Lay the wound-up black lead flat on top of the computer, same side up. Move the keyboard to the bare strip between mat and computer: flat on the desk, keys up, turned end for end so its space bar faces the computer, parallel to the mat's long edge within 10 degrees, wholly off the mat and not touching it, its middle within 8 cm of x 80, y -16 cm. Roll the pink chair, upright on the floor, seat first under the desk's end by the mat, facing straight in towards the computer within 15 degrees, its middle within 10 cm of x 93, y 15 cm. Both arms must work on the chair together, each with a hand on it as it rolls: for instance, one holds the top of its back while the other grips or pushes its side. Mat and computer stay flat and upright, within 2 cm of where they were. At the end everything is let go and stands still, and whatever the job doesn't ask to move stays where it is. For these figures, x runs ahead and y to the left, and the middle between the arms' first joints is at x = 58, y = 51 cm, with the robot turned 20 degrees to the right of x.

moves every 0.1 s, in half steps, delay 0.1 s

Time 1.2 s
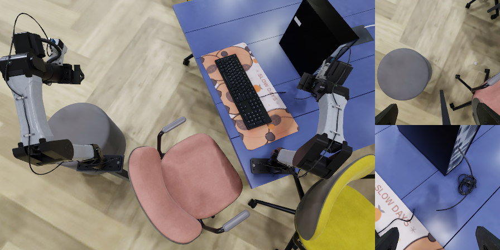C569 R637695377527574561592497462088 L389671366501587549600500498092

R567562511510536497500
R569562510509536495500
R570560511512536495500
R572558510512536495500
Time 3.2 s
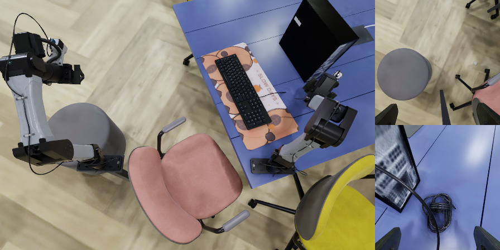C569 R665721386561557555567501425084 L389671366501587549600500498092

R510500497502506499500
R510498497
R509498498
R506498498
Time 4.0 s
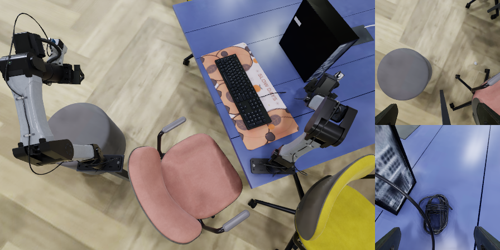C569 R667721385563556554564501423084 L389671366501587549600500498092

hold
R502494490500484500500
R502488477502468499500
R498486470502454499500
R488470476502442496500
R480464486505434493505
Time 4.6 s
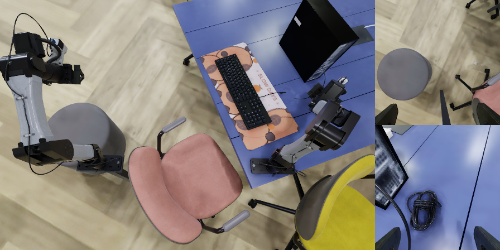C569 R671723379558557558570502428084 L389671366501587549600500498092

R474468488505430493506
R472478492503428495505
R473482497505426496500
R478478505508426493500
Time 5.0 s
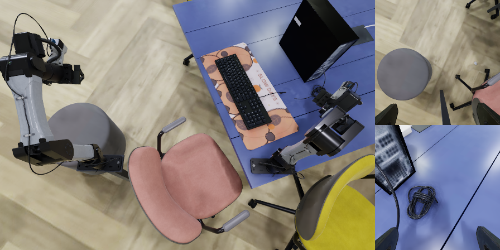C569 R672721373541558570585503448089 L389671366501587549600500498092

R489470518512426490500
R497472527514426488500
R499476527514428488500
R505478530515428487500
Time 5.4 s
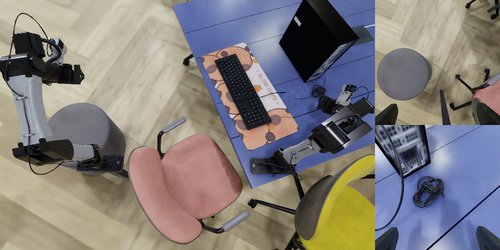C569 R673723371518559579596506473089 L389671366501587549600500498092

R510480533518430484500
R516480534520430483500
R517482533523432483500
R512472529523448480500
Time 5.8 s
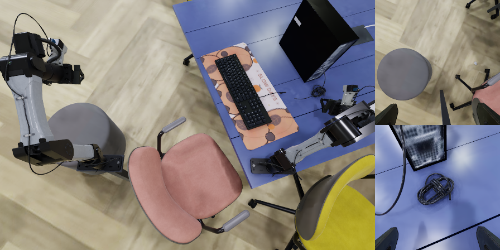C569 R675727373492559580599511502089 L389671366501587549600500498092

R512472526526454478500
R510472523523456483500
R517480523520458486500
R514480520521468485500
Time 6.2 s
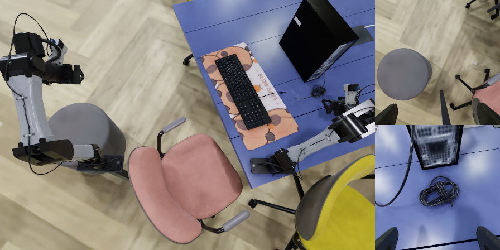C569 R677727375476556579597510523089 L389671366501587549600500498092

R514478520521472485500
R513476518519472489500
R516482518518472490500
R517486517519470489500
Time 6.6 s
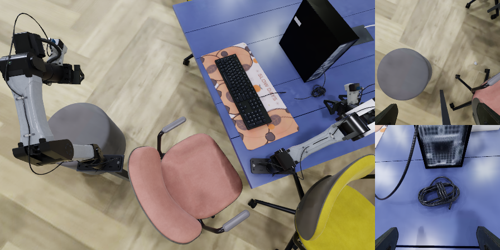C569 R679728376467555576593507535089 L389671366501587549600500498092

R514484517519476489500
R513482515520482486500
R506478513518490490500
R505476512516494494500
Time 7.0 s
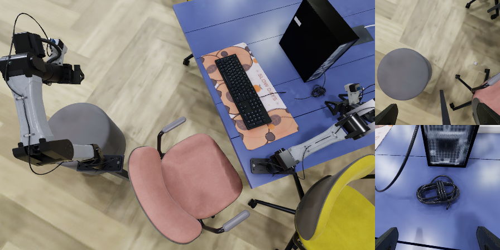C569 R680730377461555574589504545089 L389671366501587549600500498092

R502476511513496497500
R502476511514496498500
R502480509510496499500
R501488507507498499500
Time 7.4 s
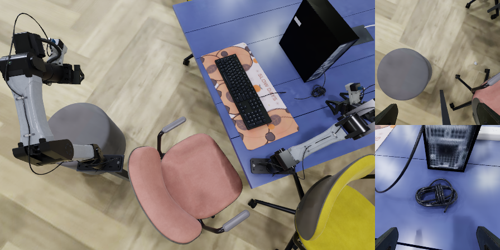C569 R681727378460553575589500546089 L389671366501587549600500498092

R500496503
hold
hold
R499504498
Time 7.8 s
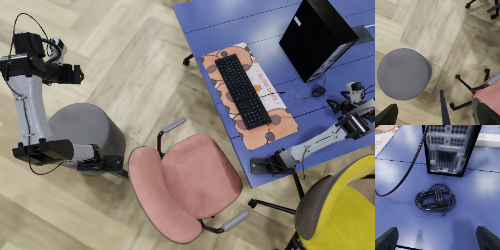C569 R681726378460551576588499547089 L389671366501587549600500498092

R499504498
R499504498
R499504498
R499504498
R499504498
R499504498
R499504498
hold
R499504498
R499504498
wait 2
R489520515
R480540533
R470550542495500507500
R459548551493500511500
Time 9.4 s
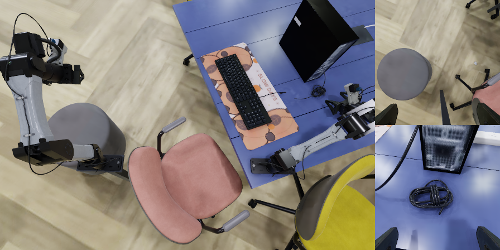C569 R681730380462551578589495546089 L389671366501587549600500498092

R464534538495500512500
R469528532493502514500
R475522532495502510500
R477514528495500507500
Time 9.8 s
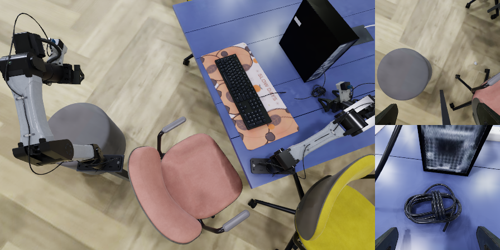C569 R678736386462550577589497546089 L389671366501587549600500498092

R472514529494500508500
R475512529495500507500
R480510525495500507500
R478510524495500507500
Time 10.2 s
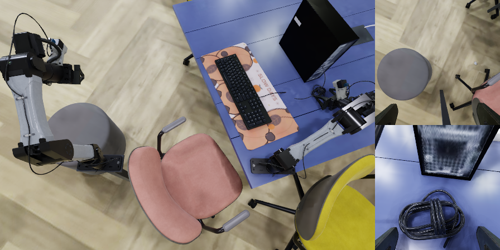C569 R676738390461551577589498546089 L389671366501587549600500498092

R481510521
R481512521497500505500
R482510518497500505500
R483514514497498505500
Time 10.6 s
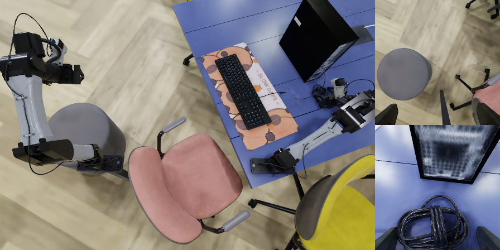C569 R675738392461550577589498546089 L389671366501587549600500498092

R484518511497498505500
R485518513
R486512512
R485508510
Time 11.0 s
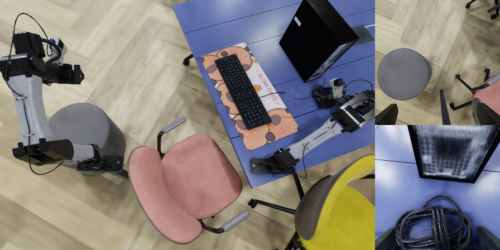C569 R674740393461550577589499546089 L389671366501587549600500498092

R485508510497498503495
R487508509497498503495
R487508509497498503492
R487508509497498503492
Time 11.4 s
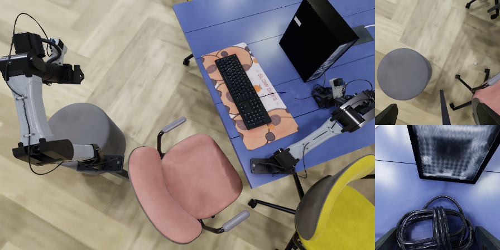C569 R674740393461550577589499546084 L389671366501587549600500498092

R488508508497498503492
R493508504498500501492
R497508500497500500492
R497508500497500500495
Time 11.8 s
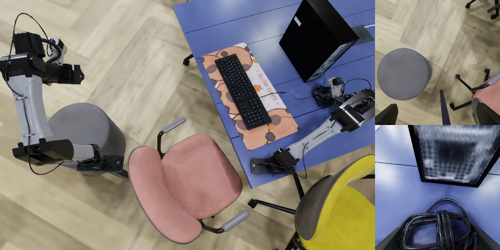C569 R673740394460550577589500546078 L389671366501587549600500498092

R499508498497500500495
R499506498497500500506
R499506498
R499506498
R499506498
R499506498
R499506498
R497504500
R497504500
R510488475
R522472452
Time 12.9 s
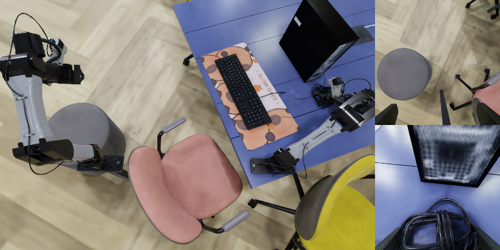C569 R673740394460550577589500546077 L389671366501587549600500498092

R539456435
R560442428503502492500
R572428430510506484500
R574414442516506479500
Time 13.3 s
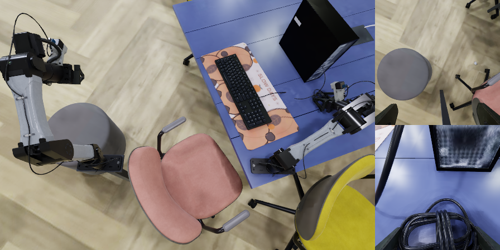C569 R672739384454553572588512547078 L389671366501587549600500498092

R548382470520514477500
R529350494525522476500
R515356503523520480500
R495336512519530492500
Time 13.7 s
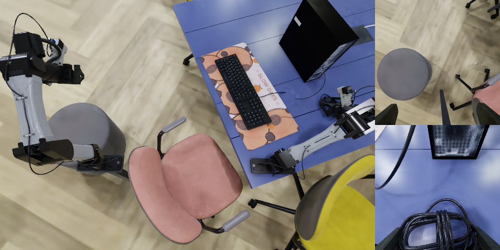C569 R676736377461556573590508542078 L389671366501587549600500498092

R474336519517538496500
R469362516514530504500
R462346520515534508500
R462344520514542507500
